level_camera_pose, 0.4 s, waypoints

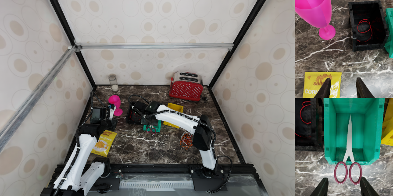R 24 726 398, 2 95 32, 100 1 -10, 48. L -208 691 380, 16 78 61, 97 0 -25, 40. Camera 866, 1 77 64, 100 -1 0
R506682349502595532600501490048 L448673345516578561597500475040

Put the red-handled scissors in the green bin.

R509675345508587549599498487048
